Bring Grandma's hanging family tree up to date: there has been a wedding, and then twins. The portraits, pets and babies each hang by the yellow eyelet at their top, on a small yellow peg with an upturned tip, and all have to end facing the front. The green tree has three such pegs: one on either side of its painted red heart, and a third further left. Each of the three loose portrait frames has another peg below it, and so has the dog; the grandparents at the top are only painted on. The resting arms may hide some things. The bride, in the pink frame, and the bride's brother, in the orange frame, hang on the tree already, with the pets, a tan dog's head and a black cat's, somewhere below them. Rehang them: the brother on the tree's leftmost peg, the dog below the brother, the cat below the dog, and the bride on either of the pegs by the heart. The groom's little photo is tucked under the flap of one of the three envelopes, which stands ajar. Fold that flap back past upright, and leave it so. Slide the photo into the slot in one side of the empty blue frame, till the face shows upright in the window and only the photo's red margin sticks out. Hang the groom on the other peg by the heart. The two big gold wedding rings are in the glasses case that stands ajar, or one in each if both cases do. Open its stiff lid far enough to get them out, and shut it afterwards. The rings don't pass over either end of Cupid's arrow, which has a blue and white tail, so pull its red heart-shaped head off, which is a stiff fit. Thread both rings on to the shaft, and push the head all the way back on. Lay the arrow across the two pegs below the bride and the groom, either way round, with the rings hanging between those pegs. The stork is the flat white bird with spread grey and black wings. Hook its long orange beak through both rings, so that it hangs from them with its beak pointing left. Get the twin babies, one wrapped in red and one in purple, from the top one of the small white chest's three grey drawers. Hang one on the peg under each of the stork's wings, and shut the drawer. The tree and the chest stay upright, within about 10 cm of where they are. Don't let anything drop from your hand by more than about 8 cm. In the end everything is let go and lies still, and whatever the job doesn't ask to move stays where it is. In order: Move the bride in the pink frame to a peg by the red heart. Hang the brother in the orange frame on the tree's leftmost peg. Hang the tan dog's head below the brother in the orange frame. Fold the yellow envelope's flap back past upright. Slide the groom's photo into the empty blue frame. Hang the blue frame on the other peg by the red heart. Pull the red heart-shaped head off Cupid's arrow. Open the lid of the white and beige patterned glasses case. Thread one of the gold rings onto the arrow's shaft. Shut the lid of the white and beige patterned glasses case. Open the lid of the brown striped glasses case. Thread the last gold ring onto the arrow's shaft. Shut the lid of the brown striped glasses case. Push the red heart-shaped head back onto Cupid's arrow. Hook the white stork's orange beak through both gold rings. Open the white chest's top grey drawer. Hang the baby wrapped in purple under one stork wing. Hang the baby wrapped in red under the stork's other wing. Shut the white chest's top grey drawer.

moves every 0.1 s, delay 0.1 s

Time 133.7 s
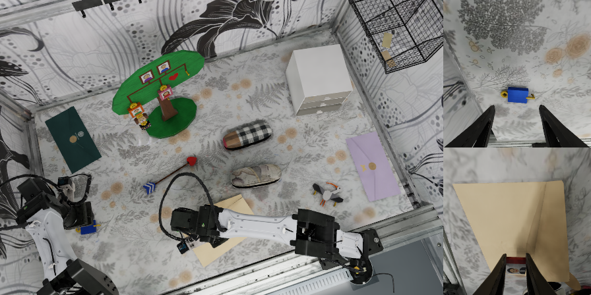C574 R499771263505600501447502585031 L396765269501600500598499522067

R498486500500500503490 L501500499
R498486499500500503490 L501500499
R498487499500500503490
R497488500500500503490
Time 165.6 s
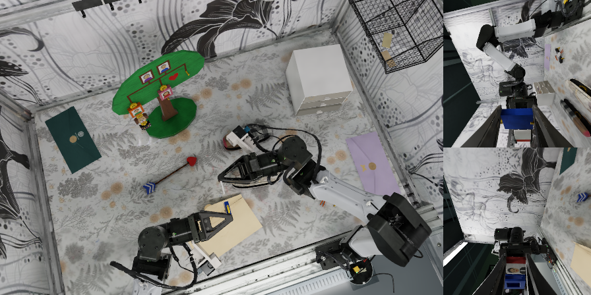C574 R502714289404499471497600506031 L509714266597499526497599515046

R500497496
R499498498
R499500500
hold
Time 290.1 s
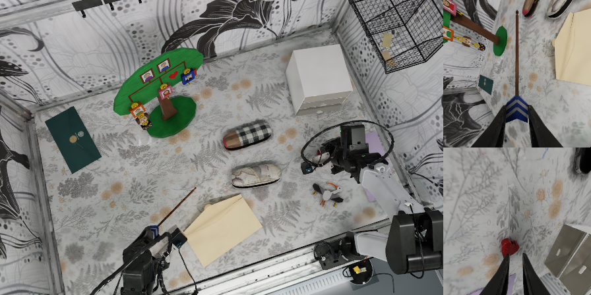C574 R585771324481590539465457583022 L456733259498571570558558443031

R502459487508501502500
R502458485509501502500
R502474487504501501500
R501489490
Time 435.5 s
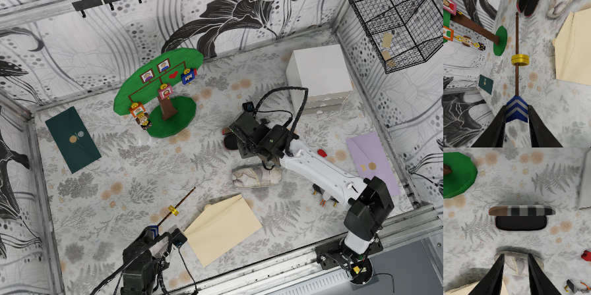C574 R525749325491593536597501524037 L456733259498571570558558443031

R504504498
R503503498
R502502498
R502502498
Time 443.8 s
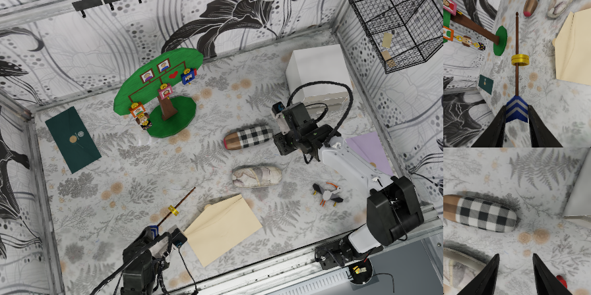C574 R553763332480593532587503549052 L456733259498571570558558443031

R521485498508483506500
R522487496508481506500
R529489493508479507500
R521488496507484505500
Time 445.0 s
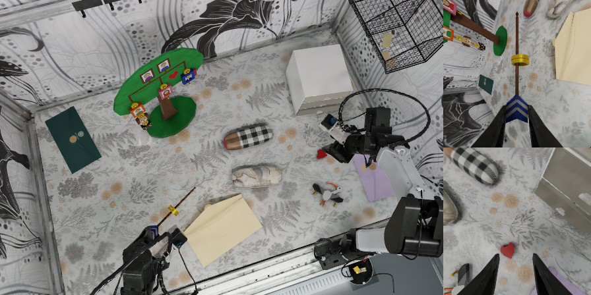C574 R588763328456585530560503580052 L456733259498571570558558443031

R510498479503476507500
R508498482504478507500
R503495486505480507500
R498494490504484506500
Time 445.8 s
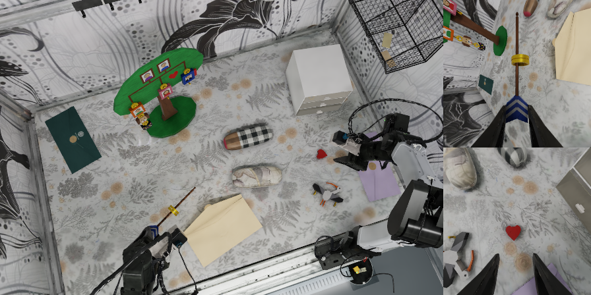C574 R596767321445581520534500594052 L456733259498571570558558443031

R488500500500498504500
R487501499500498504500
R487500498500498504500
R489498497499499505500
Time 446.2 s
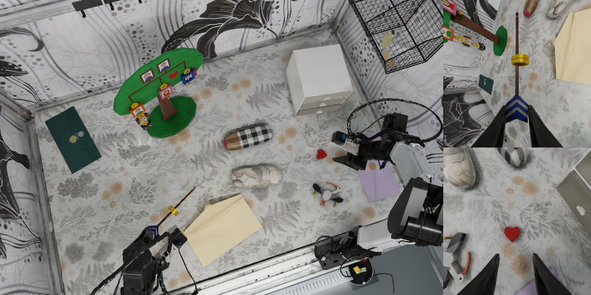C574 R595768322445581520532499595052 L456733259498571570558558443031

R490496497498499505500
R490496497498499505500
R491496496498499504500
R491495496498500504500
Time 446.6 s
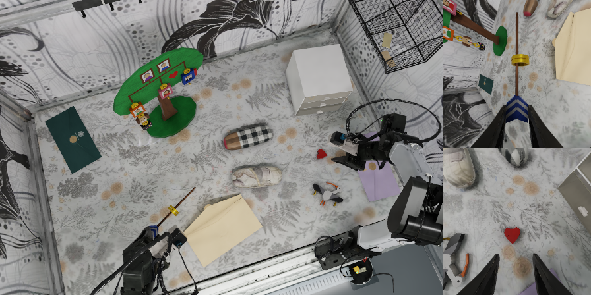C574 R594769322445581520532499595052 L456733259498571570558558443031

R491494497498500504500
R491494497498499504500
R491494496499499504500
R491494496499499504500
R491494496498500504500
R491494496498500504500
R491495496498499504500
R491494496499499504500
R491494496499499504500
R491494496498500504500
R491494496498500504500
R491494496498499504500
R491495496499499504500
R491494496499499504500
R491494496498500504500
R491495496498500504500
R491495496498499504500
R491494496498499504500
R491494496498499504500
R491494496498500504500
R491494496498500504500
R491495496498499504500
R491494496498499504500
R491494496498499504500
R491494496498500504500
R491494496498500504500
R491495496498499504500
R491494496498499504500
R491494496498499504500
R491494496498500504500
R491494496498500504500
R491494496498499504500
R491494496498499504500
R491494496498499504500
R491494496498500504500
R491494496498500504500
R491495496498499504500
R491494496498499504500
R491494496498499504500
R491494496498500504500
R491494496498500504500
R491494496498499504500
R491494496498499504500
R486502497498498504500
R481508498498497504500
R481509498498497504500
R482509498498498504500
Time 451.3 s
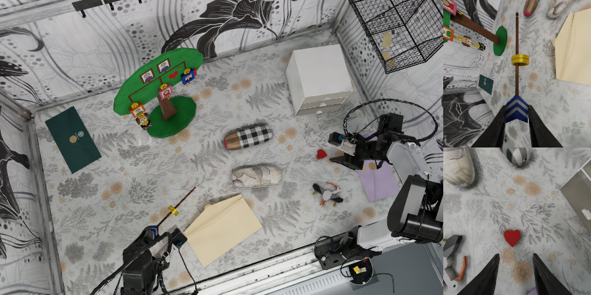C574 R593771322444581519530499595052 L456733259498571570558558443031

R484506500499499504500
R484506500498499504500
R485505500498499504500
R487503499498499504500
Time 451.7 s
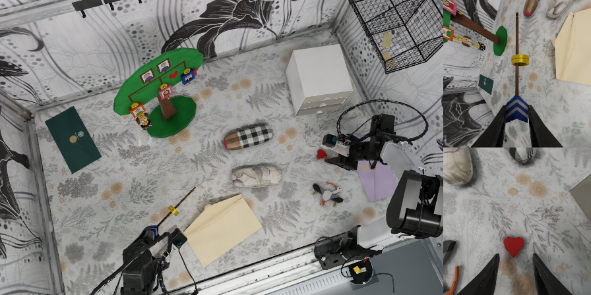C574 R590774323444581518528498596052 L456733259498571570558558443031

R487502498498500504500
R486502498497500504500
R484503498497500504500
R486502497497501504500
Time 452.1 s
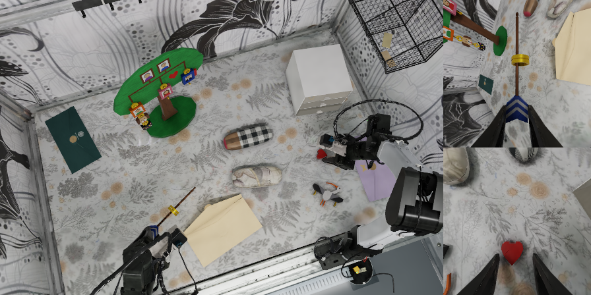C574 R588777324444581517526498596052 L456733259498571570558558443031

R488500496497501504500
R491498496497501504500
R492497497497501504500
R492497496497500504500
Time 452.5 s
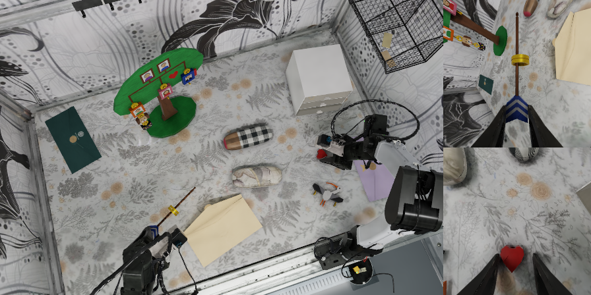C574 R587778324443581518527498596052 L456733259498571570558558443031

R491497496497500504500
R491496496497500504500
R491496496497500504500
R491496496497500504500
R491496496497500504500
R491496496497500504500
R491496496497500504500
R493496496497500504500
R495497496498501503500
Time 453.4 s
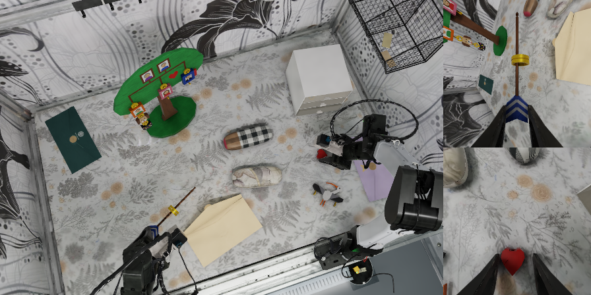C574 R586778324442580517527499596052 L456733259498571570558558443031

R497498497
R498498498
R499498498
R499499498
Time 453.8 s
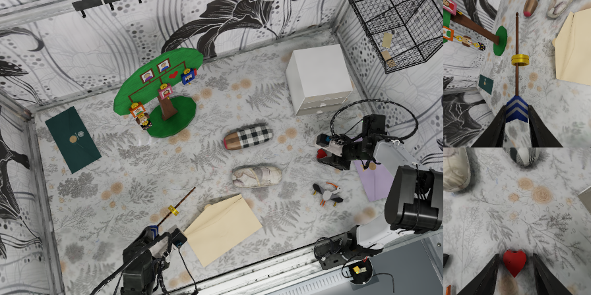C574 R585777324441579516527500596052 L456733259498571570558558443031

R499499498
R499499498
R499499498
R499499498
R499499498
R499499499
R499498499
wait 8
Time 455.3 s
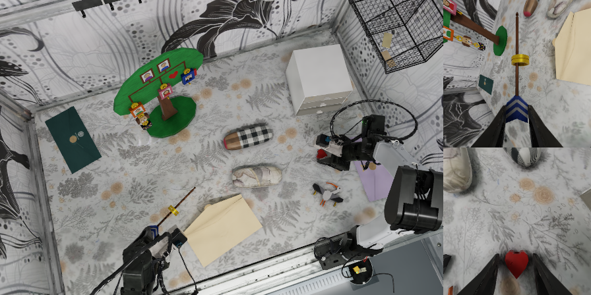C574 R585777323441579516528501596052 L456733259498571570558558443031

hold
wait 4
R500503500
R501505500
R501504501500500500460
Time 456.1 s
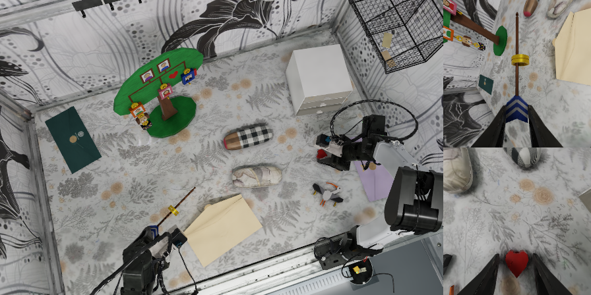C574 R585777323441579516528501596052 L456733259498571570558558443031

R501503502500500500460
R501503503501500500466
R501503503501500500470
R501503503500500500470
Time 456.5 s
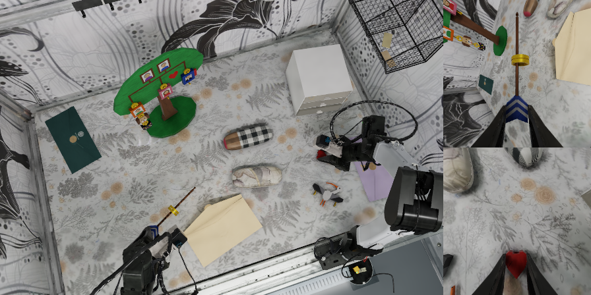C574 R585777322441579516528502596032 L456733259498571570558558443031

R501503503500500500470
R501493503
R501484503
R501471503
R501460505
R490464502508497501490
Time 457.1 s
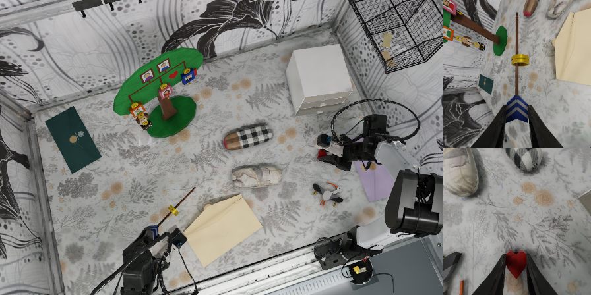C574 R585775322440579515527503596032 L456733259498571570558558443031

R478474496512494503490
R466483490516491504490
R461486490519490506490
R474489499516493504490
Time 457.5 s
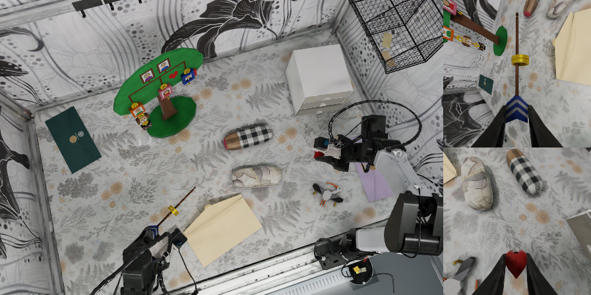C574 R577765319438576519520492598032 L456733259498571570558558443031

R474485505519494505490
R470484506522493506490
R475487504518494505490
R472483504521494505490
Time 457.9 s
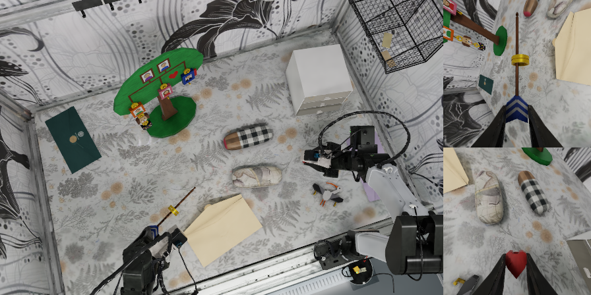C574 R568762315432569524511478597032 L456733259498571570558558443031

R469481507523494506490
R475485506519495505490
R472482507521495505490
R469479509524495506490
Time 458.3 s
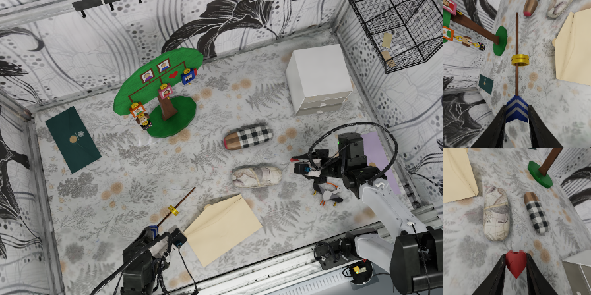C574 R558759312426562528504463593032 L456733259498571570558558443031

R475483508520496505490
R473480509522496505490
R471477511525496505490
R476481510521498504490
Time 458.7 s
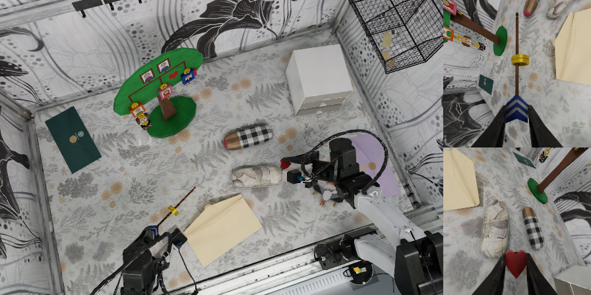C574 R549756310421553529498450586032 L456733259498571570558558443031

R473478508523497506490
R470475510526498507490
R476478510522499506490
R472476509524498507490
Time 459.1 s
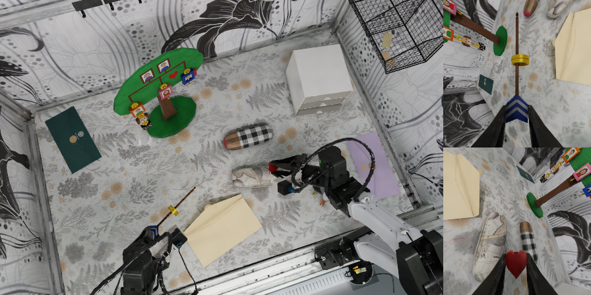C574 R539753306415545529492436576032 L456733259498571570558558443031

R469475511525498507490
R475480510521499506490
R472478508524498507490
R469474508527498508490
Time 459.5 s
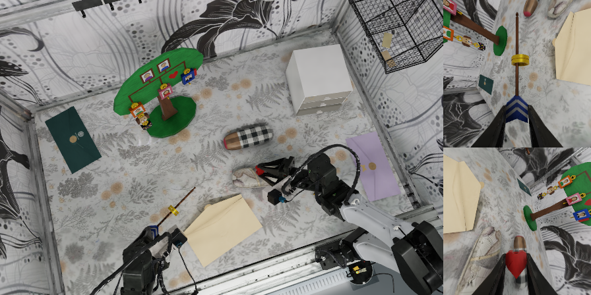C574 R530749304411536528490425565032 L456733259498571570558558443031

R474478509523499507490
R471475507525498508490
R468469508528497510490
R473472509524499509490
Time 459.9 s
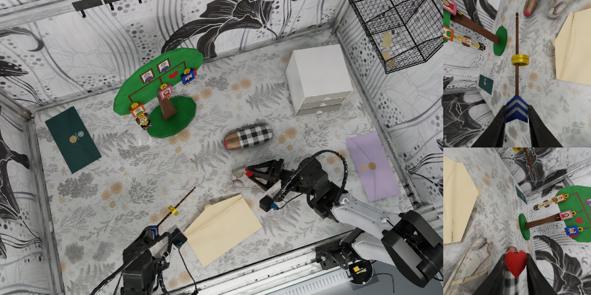C574 R522748302408529526488415552032 L456733259498571570558558443031

R468467508526497510490
R465461508529497512490
R470465509526498511490
R468466506526497511490
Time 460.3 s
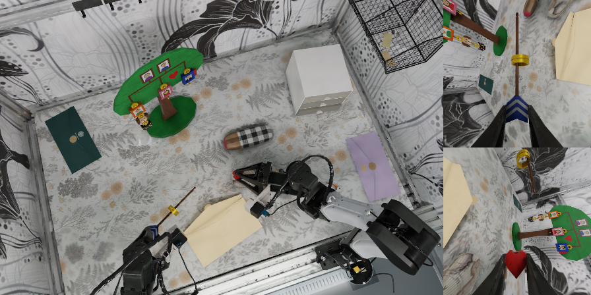C574 R512745299404521521488407536032 L456733259498571570558558443031

R467466506527497512490
R470468506524498511490
R472471504522499510490
R476473504519501510490
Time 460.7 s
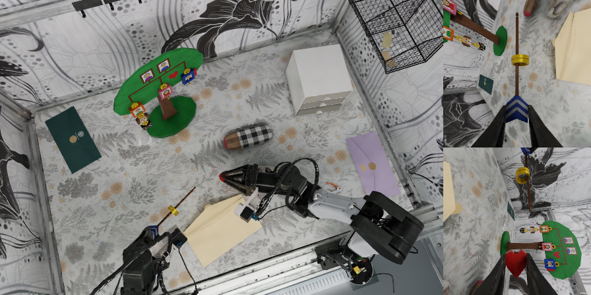C574 R504741297402513516490403520032 L456733259498571570558558443031

R475474503518501509490
R477477504516502509490
R484479507513503508490
R487481508511504507490
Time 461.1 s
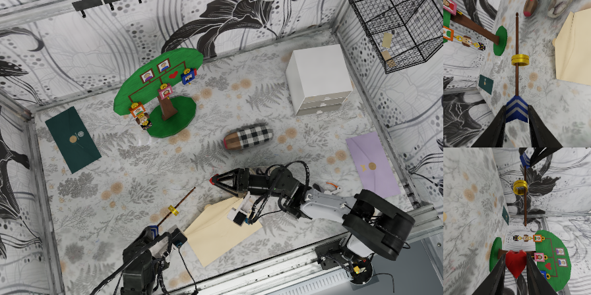C574 R497738294401508511493401508032 L456733259498571570558558443031

R489483508509505507490
R488485507508505506490
R488486506507505506490
R488486507506506506490
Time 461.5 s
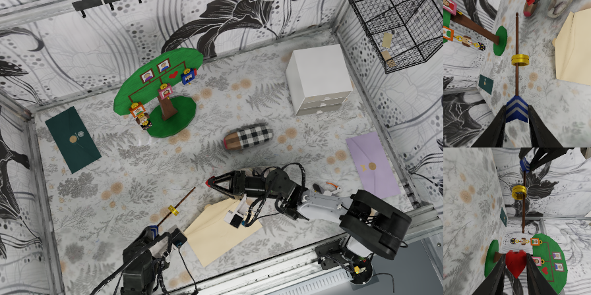C574 R494737292401506509494400504032 L456733259498571570558558443031

R489486507506506506490
R490486509506506506490
R493486512506506506490
R494486513505506506490
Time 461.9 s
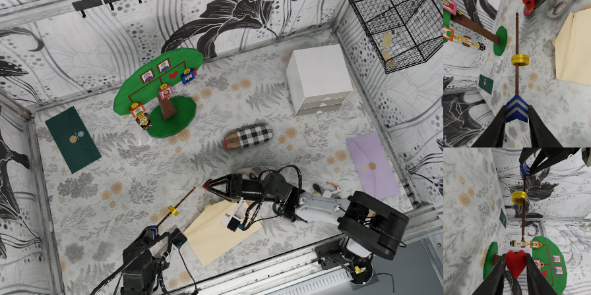C574 R492737290401506509494400503032 L456733259498571570558558443031

R495487513505506506490
R495487513505506506490
R495487513505505506490
R495487512505505506490
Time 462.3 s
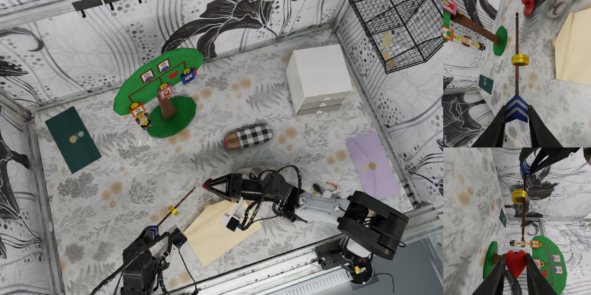C574 R492737290401506510494400503032 L456733259498571570558558443031

R495486512505505506490
R495486512505505506490
R495486512505505506490
R495486512505505506490
R495486512505505506490
R496487510505504506490
R498490507504503505490
R500493504503502503490
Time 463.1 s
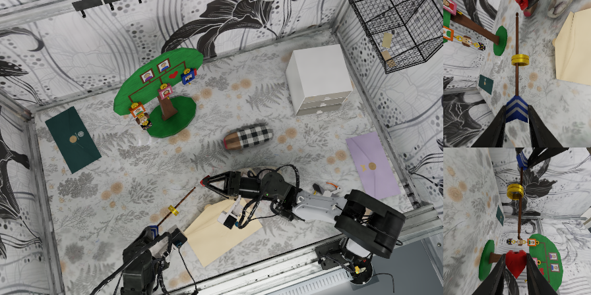C574 R491735292401503513497400500032 L456733259498571570558558443031

R500495503
R500497503
R500497502
R500497502
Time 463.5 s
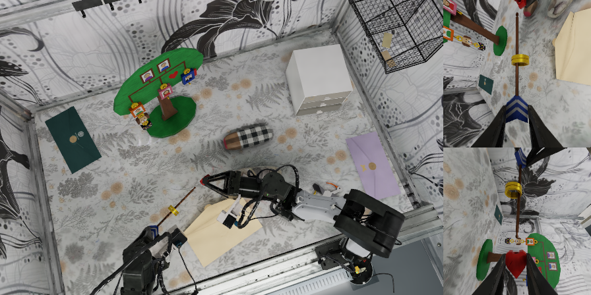C574 R491734293401501514498400499032 L456733259498571570558558443031

R500497502
R500497502
R500497502
R500497502
R500498502
R500498502
R500498502
R500499501
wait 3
R498500499
R496500497
R494500495
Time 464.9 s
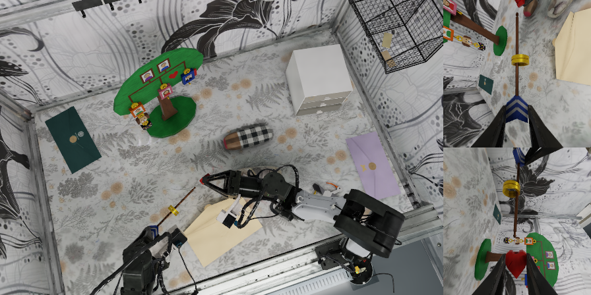C574 R490733293401501514499400498032 L456733259498571570558558443031

R493501493
R493501493
R494501495
R496500497
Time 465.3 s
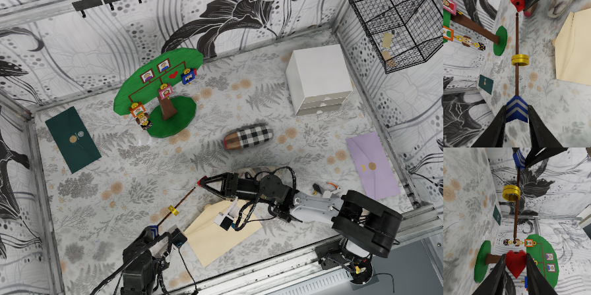C574 R489733292401500514499400498032 L456733259498571570558558443031

R498500499
R499501499
R499501498
R499501498
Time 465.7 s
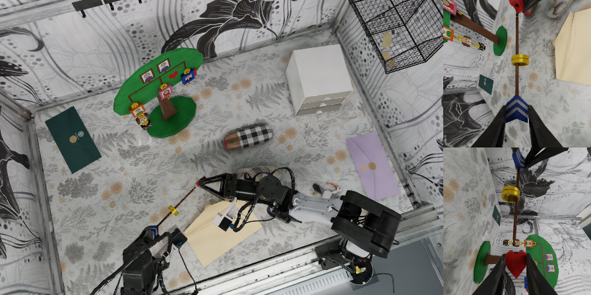C574 R488733291401500515499400498032 L456733259498571570558558443031

R499501498
R499501498
R499501498
R499501498
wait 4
R499501499499501499490
R498502498
R497502498499502499490
R497503499499503499490
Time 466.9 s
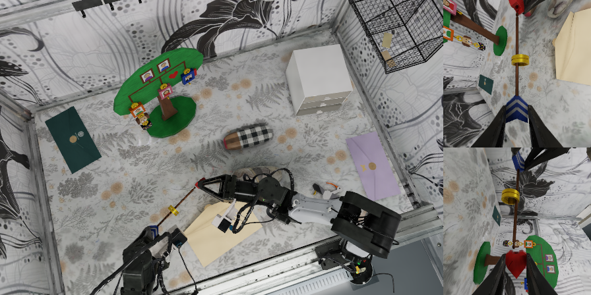C574 R487733290401500515500400498032 L456733259498571570558558443031

R498503500499503499490
R500503501
R500503501
R501502501
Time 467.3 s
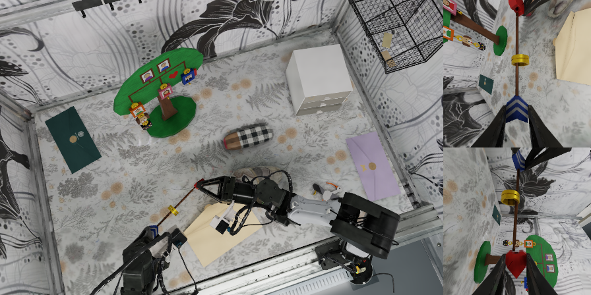C574 R487733290401500517499400498032 L456733259498571570558558443031

R500502500
R500502500
R500502500
R500503500
R501502500
R500502500
R500502500
R500502500
R500502500
R501502500
R501502500
hold
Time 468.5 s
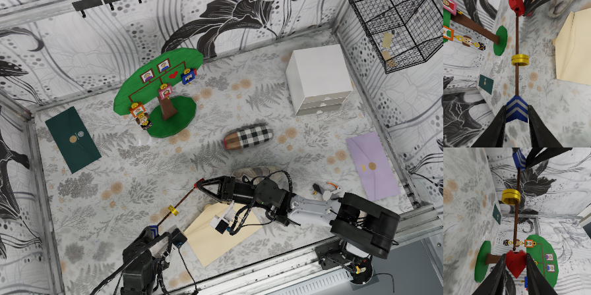C574 R487733290402501517499400498032 L456733259498571570558558443031

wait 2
R499501499
R498501498
R497500497
R496500496499500499490
R495499497
R494499495
